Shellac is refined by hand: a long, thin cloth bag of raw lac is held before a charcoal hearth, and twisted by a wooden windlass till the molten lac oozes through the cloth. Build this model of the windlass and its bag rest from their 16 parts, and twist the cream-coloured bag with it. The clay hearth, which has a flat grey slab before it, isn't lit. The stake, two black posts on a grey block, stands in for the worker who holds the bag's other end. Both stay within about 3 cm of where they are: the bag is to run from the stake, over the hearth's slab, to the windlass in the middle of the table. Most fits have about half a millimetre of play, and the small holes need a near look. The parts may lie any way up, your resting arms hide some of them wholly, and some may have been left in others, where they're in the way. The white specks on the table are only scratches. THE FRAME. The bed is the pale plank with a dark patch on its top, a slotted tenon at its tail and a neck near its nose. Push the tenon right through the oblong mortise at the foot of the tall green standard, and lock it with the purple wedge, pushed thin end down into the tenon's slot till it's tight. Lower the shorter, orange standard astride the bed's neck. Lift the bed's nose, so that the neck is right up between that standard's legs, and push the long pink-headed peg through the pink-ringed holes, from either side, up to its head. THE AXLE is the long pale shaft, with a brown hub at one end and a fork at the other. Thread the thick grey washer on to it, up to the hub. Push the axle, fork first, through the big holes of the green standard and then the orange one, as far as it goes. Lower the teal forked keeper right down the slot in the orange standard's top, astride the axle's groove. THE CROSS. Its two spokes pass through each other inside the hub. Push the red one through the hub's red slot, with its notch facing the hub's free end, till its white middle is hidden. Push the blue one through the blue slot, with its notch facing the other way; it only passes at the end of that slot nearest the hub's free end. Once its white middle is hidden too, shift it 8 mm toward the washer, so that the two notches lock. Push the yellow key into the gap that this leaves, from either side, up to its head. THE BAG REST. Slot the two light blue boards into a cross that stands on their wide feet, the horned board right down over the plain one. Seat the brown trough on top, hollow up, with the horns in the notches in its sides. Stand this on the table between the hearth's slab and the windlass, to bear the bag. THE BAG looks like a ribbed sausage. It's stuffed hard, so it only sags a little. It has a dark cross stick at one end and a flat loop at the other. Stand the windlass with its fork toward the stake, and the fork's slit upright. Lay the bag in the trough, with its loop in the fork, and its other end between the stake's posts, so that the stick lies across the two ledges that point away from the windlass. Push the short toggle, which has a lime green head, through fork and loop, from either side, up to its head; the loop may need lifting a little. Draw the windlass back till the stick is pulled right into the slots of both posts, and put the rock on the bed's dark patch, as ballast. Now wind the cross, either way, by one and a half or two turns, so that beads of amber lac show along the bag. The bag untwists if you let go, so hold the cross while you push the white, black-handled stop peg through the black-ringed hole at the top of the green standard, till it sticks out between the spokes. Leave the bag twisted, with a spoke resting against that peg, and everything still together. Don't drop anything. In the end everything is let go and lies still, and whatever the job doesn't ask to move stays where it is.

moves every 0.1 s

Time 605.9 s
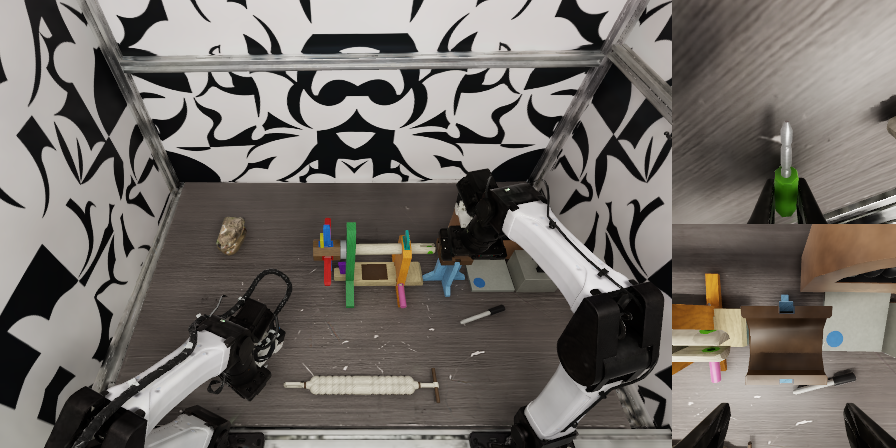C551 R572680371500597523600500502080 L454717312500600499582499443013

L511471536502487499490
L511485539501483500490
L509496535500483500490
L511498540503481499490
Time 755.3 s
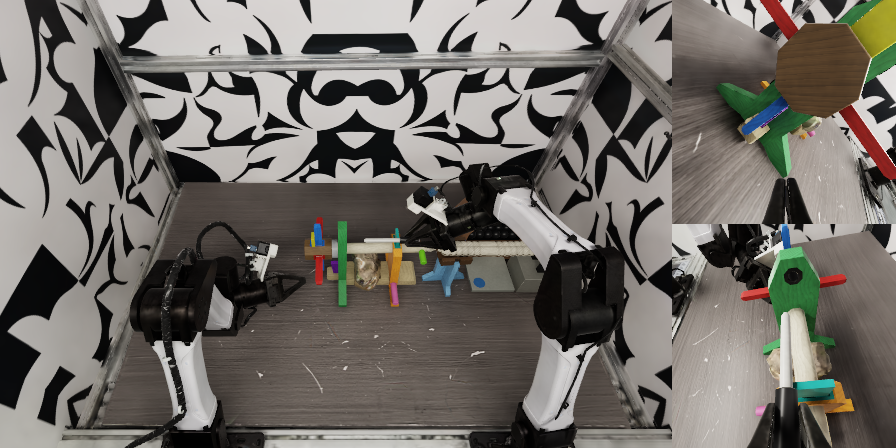C551 R539673378416555498506513599015 L480701368592515537535428441000

R472493514513494507490
R472493514513494507490
R472493514513494507490
R472493514513494507490
R472493514513494507490
R472493514513494507490
R472493515513494507490
R472493515514494507490
R472493514514494507490
R472493514513494507490
R500500500500500500490
hold
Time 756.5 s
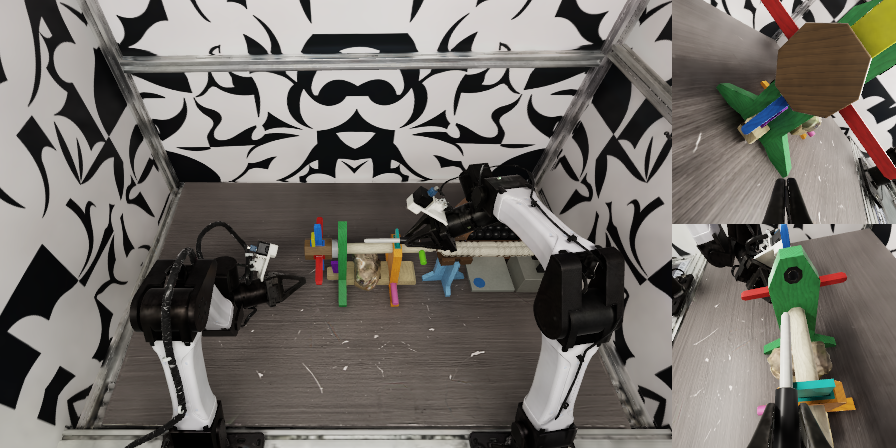C551 R539673377417556497506514599015 L480701368592515537535428441000

R498500500
R496498503502499502490
R496496503502499503490
R495495503502499504490
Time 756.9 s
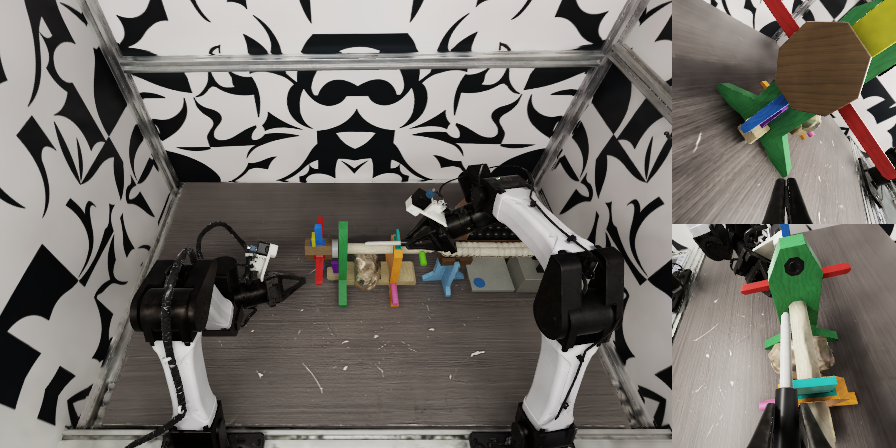C551 R540675377419558497507514599015 L480701368592515537535428441000

R495494503502499504490
R495494503502499504490
R497492503502499504490
R499489503502500504490
R499485506504499506490
R498480509506497508490
R493479513510495511490
R490483517512494513490
